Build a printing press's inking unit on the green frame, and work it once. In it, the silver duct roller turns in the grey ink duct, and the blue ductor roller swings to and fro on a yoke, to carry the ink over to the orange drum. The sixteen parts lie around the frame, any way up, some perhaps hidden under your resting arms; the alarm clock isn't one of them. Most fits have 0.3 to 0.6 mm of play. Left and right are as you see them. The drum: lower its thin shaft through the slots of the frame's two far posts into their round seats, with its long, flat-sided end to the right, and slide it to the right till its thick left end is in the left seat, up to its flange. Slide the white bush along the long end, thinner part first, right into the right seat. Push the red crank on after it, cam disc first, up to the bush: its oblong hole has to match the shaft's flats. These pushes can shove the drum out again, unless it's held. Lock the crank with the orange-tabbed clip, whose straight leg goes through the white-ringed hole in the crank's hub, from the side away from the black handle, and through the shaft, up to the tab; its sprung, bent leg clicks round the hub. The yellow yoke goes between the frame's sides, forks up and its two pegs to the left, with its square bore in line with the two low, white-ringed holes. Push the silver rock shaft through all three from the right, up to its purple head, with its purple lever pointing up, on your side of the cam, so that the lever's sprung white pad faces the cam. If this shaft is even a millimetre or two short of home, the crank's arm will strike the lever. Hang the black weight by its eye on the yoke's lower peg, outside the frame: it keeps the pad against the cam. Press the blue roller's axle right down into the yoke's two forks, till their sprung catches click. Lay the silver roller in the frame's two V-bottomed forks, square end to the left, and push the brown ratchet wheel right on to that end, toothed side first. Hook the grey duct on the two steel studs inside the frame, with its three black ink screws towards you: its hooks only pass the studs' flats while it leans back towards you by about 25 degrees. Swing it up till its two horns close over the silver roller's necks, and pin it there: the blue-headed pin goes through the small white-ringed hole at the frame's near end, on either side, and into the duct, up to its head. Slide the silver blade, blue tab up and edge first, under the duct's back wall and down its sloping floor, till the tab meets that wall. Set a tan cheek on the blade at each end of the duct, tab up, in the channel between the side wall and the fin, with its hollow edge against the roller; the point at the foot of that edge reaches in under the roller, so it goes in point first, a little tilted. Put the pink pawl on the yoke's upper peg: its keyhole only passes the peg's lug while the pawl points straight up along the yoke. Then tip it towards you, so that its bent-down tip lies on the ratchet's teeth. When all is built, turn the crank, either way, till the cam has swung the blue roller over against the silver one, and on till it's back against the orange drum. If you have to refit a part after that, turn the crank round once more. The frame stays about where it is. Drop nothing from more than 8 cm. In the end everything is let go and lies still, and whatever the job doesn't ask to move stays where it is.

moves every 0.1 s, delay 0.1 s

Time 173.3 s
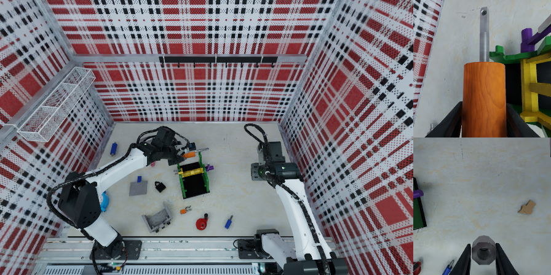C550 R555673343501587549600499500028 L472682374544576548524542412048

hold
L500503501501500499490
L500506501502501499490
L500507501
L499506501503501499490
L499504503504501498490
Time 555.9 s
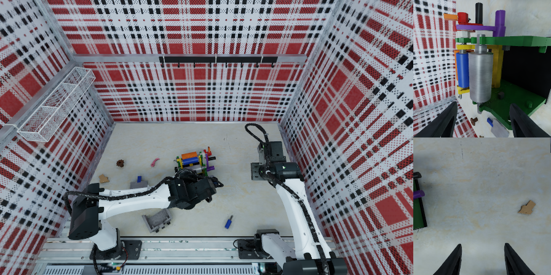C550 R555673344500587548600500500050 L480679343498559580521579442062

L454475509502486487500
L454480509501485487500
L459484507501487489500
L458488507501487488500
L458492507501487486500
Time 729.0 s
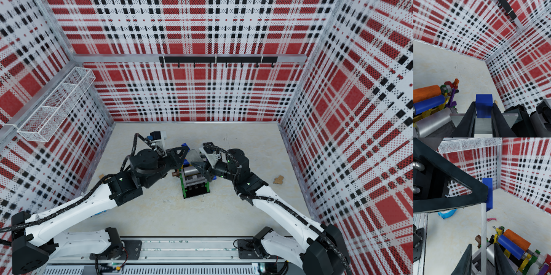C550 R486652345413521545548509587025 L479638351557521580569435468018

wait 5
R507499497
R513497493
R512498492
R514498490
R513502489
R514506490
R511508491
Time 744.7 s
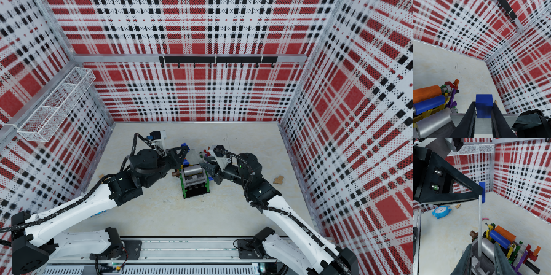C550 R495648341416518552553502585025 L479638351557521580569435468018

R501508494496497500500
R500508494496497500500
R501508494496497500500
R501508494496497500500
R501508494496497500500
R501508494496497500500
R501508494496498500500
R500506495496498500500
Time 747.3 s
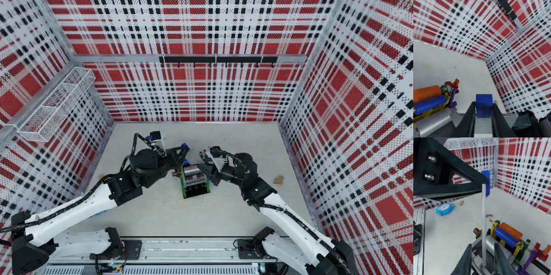C550 R492652342415522548551507586025 L479638351557521580569435468018

R486495506499500504500
R487493506500500504500
R489490505501501504500
R490489505501501504500
R489488505501501503500
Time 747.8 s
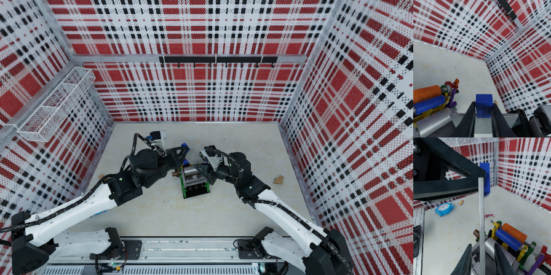C550 R488655344415523548551508586025 L479638351557521580569435468018

R490488506501501503500
R490488506501500503500
R493489504501500503500
R495489502501500503500
R496489500501500503500
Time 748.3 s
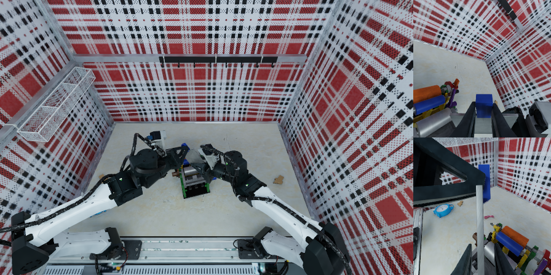C550 R486655345415523548551508586025 L479638351557521580569435468018

R496488500501500503500
R496489500501500503500
R497489500501500503500
R497489500501500503500
R497489500501500503500
R497489500501500503500
R497489500501500503500
R497489500501499503500
R497490500501499503500
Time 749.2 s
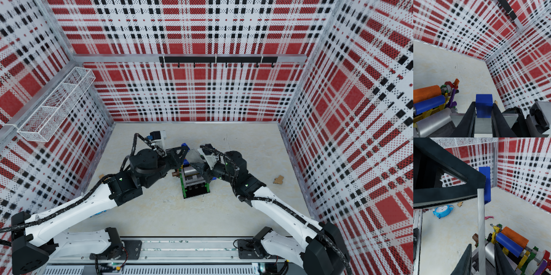C550 R485654345415522549551508585025 L479638351557521580569435468018

R498493500
R498497500
R499498500
R499498500
hold
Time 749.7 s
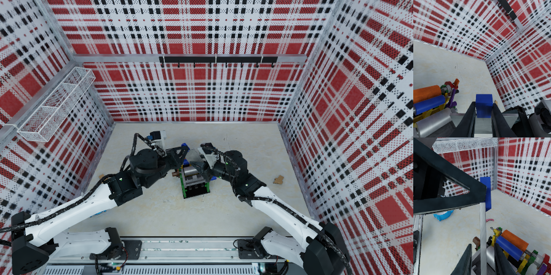C550 R485652346415520549551508585025 L479638351557521580569435468018

hold
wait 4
R499499500499500500474
R499499499499500500474
R500500499500500500491
hold
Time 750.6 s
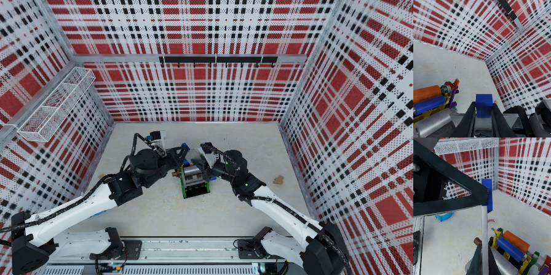C550 R484652345415520548551508586003 L479638351557521580569435468018

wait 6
L500500499500500501516
L500500499500500501516
L500500499500500501514
hold
hold
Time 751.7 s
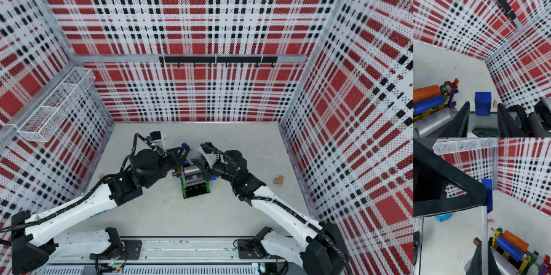C550 R485652346415520549551508585003 L479638351557520579568435468032

hold
hold
L500502500
hold
hold
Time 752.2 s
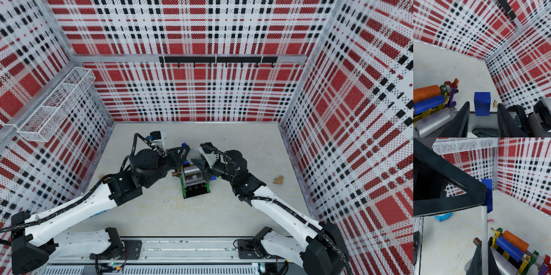C550 R485652346415520549551508585003 L479638351557521579569435468032

hold
R510500496504498497497 L493498491
R521500492509497494497 L486495483500500499500
R526497489515494492497 L481493477
R525496488519492491497 L478494477
R515496488521489491497 L480501480499499502500
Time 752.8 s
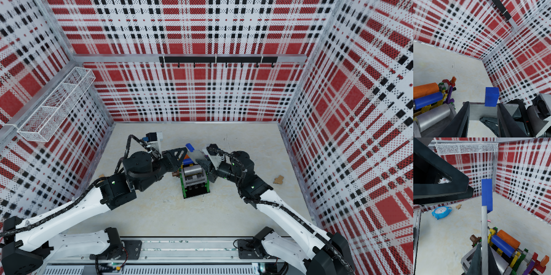C550 R492648343415516550550496586003 L476632345560517578566434464032

R508498487522488491497 L484508483497500505500
R503498488522488492497 L488505483496504512500
R502496490523488493497 L491496480496509517500
R499494492525488494497 L493489477497513520500
R498492493527489495497 L495492474497517522500
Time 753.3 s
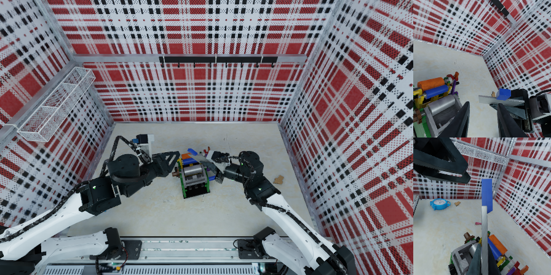C550 R494645340410511543538470587003 L471625338562523575569439461032

R495494494527489495497 L498508473495518525510
R494496495527490495497 L500519473493519528510
R492500498527491494497 L499523473493519528506
R491503499527492494497 L498523471494520527500
R493504500520494495497 L497522477495515520500
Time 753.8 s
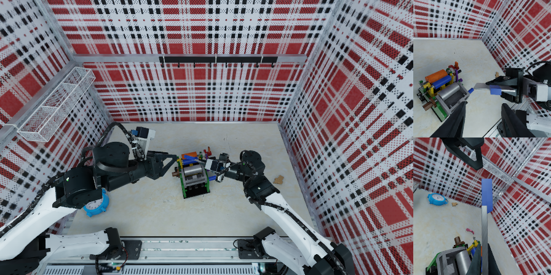C550 R491642338406504535526441577003 L471622329568542560573457447042

R493506500518495496497 L497523480496513517500
R492507499516495496497 L497523483496511515500
R491509499515495496497 L498519485497511514500
R491510499512496496497 L498515487497509511500
R492510499512496496497 L499512491498506507500
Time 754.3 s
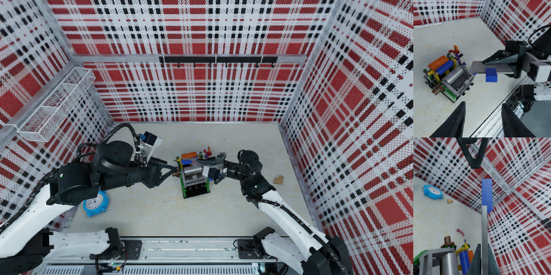C550 R489643338405502531520427565003 L470627323567555549572468438042

R492510500512497496497 L499509494498504505500
R492512500512497496497 L500507497499502503500
R491513500511497496497 L500505498
R493511501509497497497 L500504499
R495509502506498498497 L500504500
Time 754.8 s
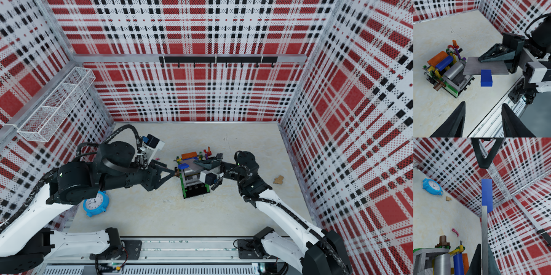C550 R486645337404502528515418555003 L469629322567558547571470436042

R498507502503499498497 L500504500
R498507501 L500503500
R498507500 L500504500
R498507500 L500503500
R499507501 L500503500
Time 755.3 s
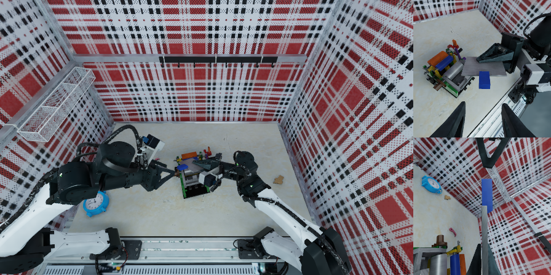C550 R486645338404501528515416553003 L469629322567558547571470436042

R499507501 L500503500
R499507501 L500503500
R499507501 L500503500
R499507501 L500503500
R499507501 L500503500
R499507501 L501503500
R499506501 L500503500
R499505500 L500503500
R500503500 L500503500
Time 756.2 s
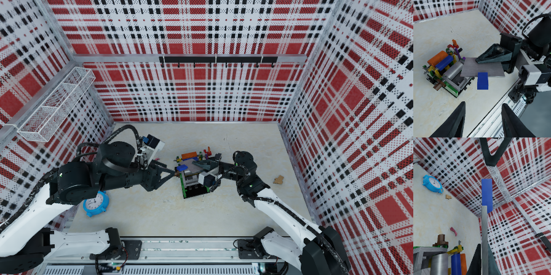C550 R486646338404502528513416553003 L469629322567558547571470436042

L501503500
L500503500
L500503500
L500503500
L500503500
L500503500
L500503500
L501503500
L501503500
L500503500
L506509505
L513514509
L513513509
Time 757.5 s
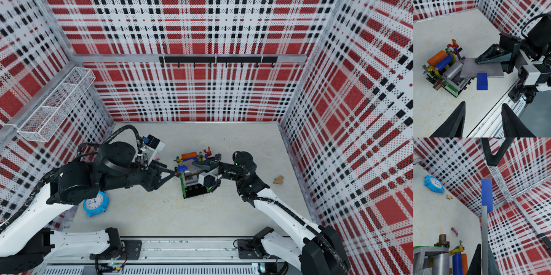C550 R486646338404503527513416553003 L470631322566559546571470436042

L516511511
L515507511
L514507511502499498500
L511504509
L510503509
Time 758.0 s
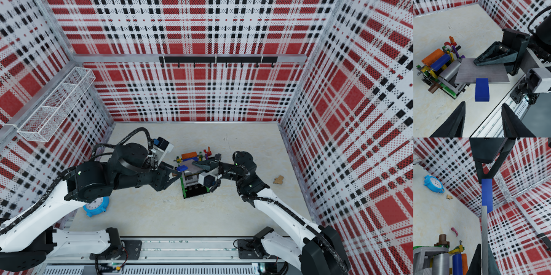C550 R486646338404503527513416553003 L475636324565561545571471436042

L509502509
L509504509
L508505508
L508505508
L508504508
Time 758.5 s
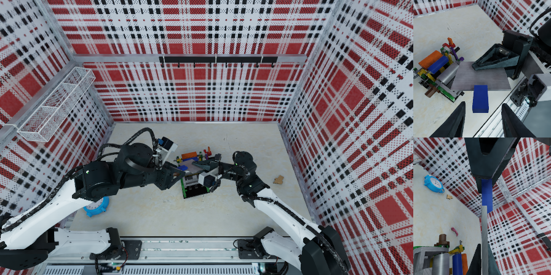C550 R486646338404503527513416553003 L477637325566560545571470436042

L508504509
L506503508
L504502506
L503501505
L502501505
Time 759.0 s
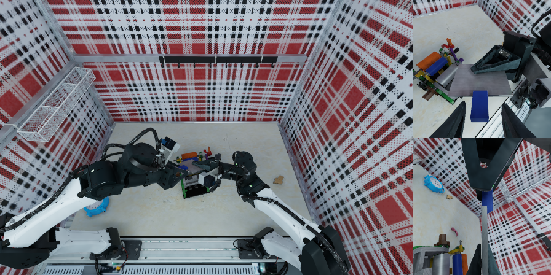C550 R486646338404503527513416553003 L479638326566560545571470436042

L502501505
L502501505
L502501505
L502501505
L502501505
L501502504
L501501503
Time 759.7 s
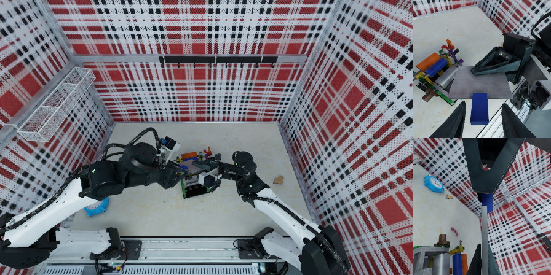C550 R486646338404503527513416553003 L479638327566559546571470436042

hold
hold
L500499501500500499460
L500499500500500499460
L500499501500500500480
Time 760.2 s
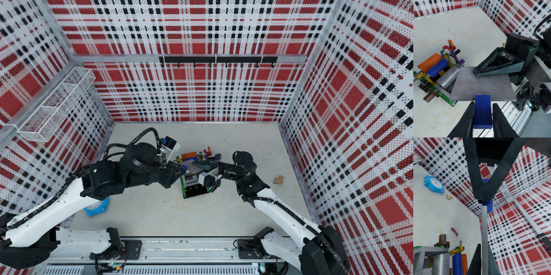C550 R486646338404502527513416553003 L479639328565560547572471437018

L501498499500501499484
L501498499500501499484
L501498499500501499484
L501498499
L501498499
L501498499
L501498499
L501498498
L501498498
L501498499
L501498499
L501498499
L501499498
L501499498
L501498499
L501499499
L501499498
L501498498
L501498499
L501499499
L501498499
L501499498
L501498498
L501499499
L501499499
L501498499
L501498498
L501498499
R500499500500500500516 L501498499
R500500500500500500516 L501498499
R500500500500500500513 L501498499
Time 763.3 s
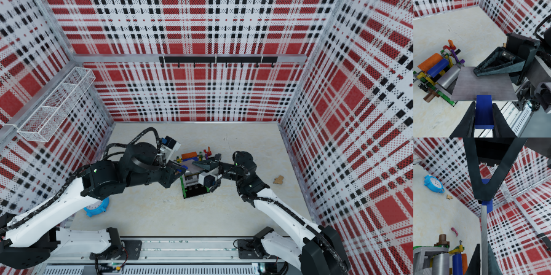C550 R486646338404502527513416553017 L479639328566560546571470436018

hold
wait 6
R511500497
R522500494
R528500491 L503496496500492502490
R528500489 L506492493500484504490
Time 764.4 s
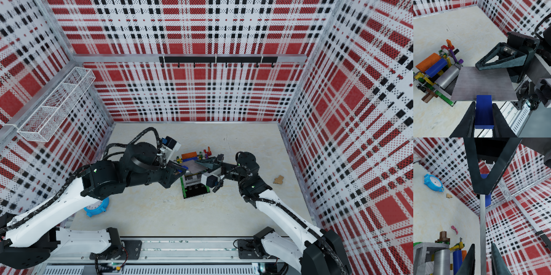C550 R491646337405502530515416552018 L479638328566559547571471437018

R523503489497499499500 L508496490500477506490
R522507491494501499500 L503505494499472508490
R521511495489507500500 L496520498499467510490
R522513498484512501500 L493527499499465511490
R522515502480516502500 L491531498500465511490
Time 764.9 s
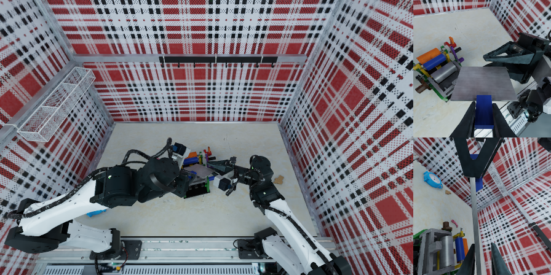C550 R500647334406503534518419556018 L488639321551563559585474454018

R524513507479519502500 L489534498500465512490
R526512511479522502500 L487541497500466514490
R527510513480523502500 L485548495500467516490
R526508513483523503500 L481555493499470518490
R526503513486522503500 L478561491498474520490
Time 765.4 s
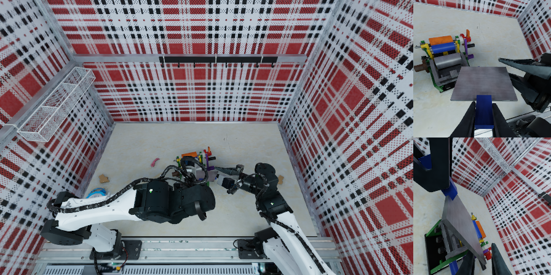C550 R508655334415516550531437572018 L496648319526562574596473489018

R524496513491520503500 L475560490497479521490
R525490513492522504500 L474559491495483522490
R527485513493523504500 L475558493494487522490
R527493510488523504500 L479541501498490515490
R528501510484523503500 L481527507500493511490
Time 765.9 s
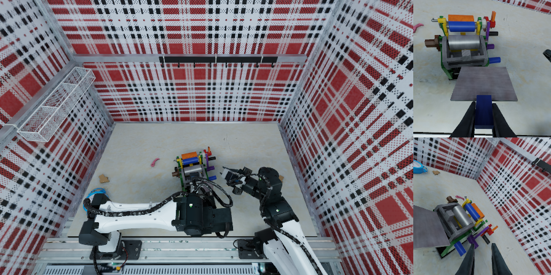C550 R516655336428521566549448570019 L495668316503567574599485509018

R529509510481524502500 L483515507501496509490
R530509508480524502500 L486509506501498508490
R530508507481524503500 L486506504501498508490
R530508507481524503500 L486505502501499509490
R530510507481524503500 L485505502501499509490
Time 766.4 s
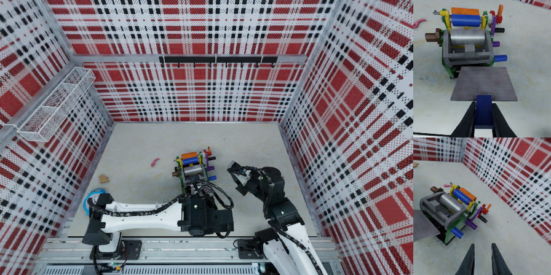C550 R525659339447537576568466564019 L494670317502567574598485511018

R530510507480523502500 L485505502501499509490
R530510506480523502500 L484505502501499510490
R530509505481523502500 L484505502501499510490
R529509503482523502500 L484505502501499510490
R529509503482523502500 L484505502501499510490
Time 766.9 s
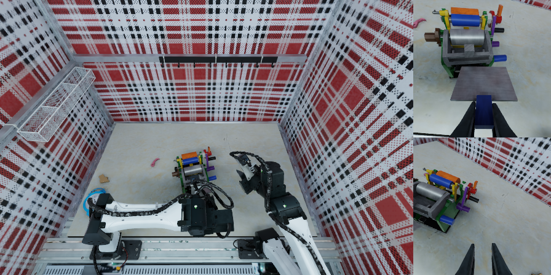C550 R535664341466555576584482550019 L494670317502567574598485511018

R529508503482523502500 L484505502501499510490
R529508503482523502500 L484505502501499510490
R528508502482523502500 L485504502501499509490
R527508502482523502500 L487503502501499508490
R520504500488517502500 L490502502501499506490
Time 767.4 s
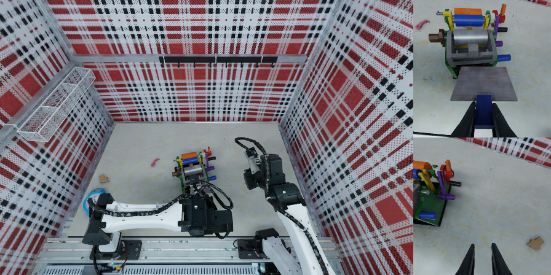C550 R544669343484573567596494529019 L492671317499567574599489511018

R519503500490515501500 L492501502501499505490
R518503499490514501500 L493501502501499504490
R518499501491513501500 L494501502501499504490
R513498501494510500500 L495501502501499504490
R511499500495509500500 L495501502501500504490
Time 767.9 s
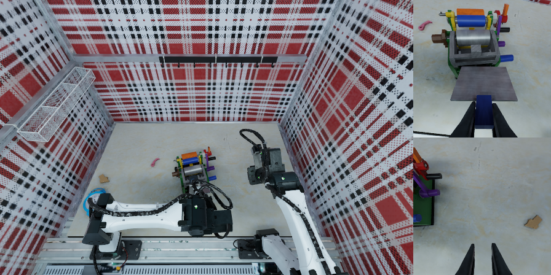C550 R550672343493582557599499513019 L492671317498567574599490512018

R510499499495508500500 L495501502501500504490
R512498501495509500500 L495500502501500504490
R513498502494509500500 L495500502501500503490
R513498502494509500500 L495500502501500503490
R509497501496507500500 L495500501501500503490
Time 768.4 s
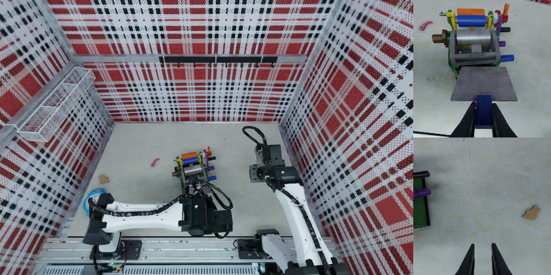C550 R553673344498586551600500504019 L492671318498567574599490512018

R506496500498505499500 L496500502501500503490
R504495499 L496499502501500503490
R504494500 L496499502501500503490
R503494501 L496499501501500503490
R502494502 L496499501501500503490
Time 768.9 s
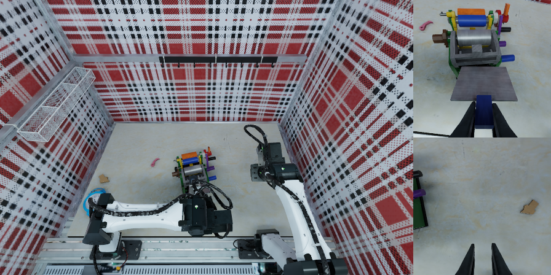C550 R554674343499588548600500501019 L491671318498567574599490512018

R502494502 L496499501501500503490
R502494502 L496499501501500503490
R502494502 L496499501501500503490
R502494502 L496499501
R503494502 L497499501
R502495502 L498499502
R501497500 L499499502
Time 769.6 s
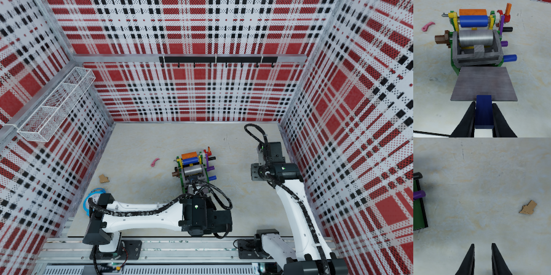C550 R554673344500587549600500500019 L491671318496567574599492512018

R501499500
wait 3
L499501504
L498502506
L498503507
L499503507501500500490
L500501507
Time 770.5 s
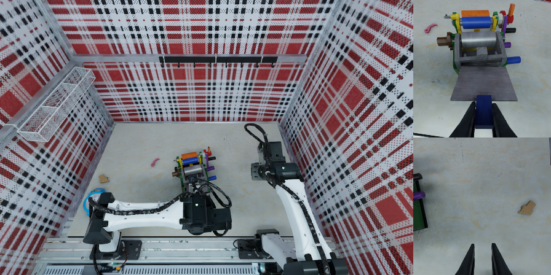C550 R555672344501587549600500500019 L489673320494567574599495513018

L500500506502501499490
L500501506
L500500505
L501498505501501497490
L501497505501501497490
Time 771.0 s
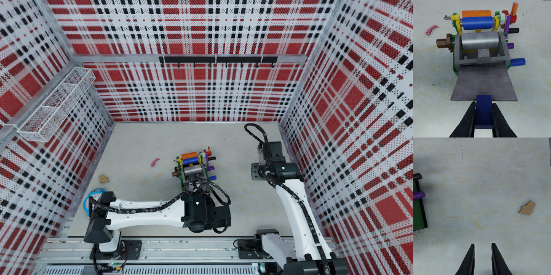C550 R555672344501587549600500500019 L489675322492566575599497513018

L501497503501501496490
L501497501500501496490
L501498500499501496490
L501499499498501497490
L501500498498501497490
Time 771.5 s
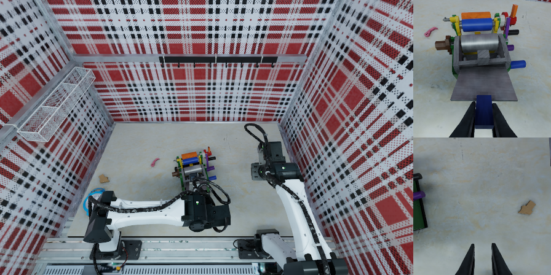C550 R555672344501587549600499500019 L489676323493565576599496513018

L501501498498501497490
L500502498498501497490
L499503497497501498490
L497502497497500499490
L496502497497500500490
L494502497497500500490
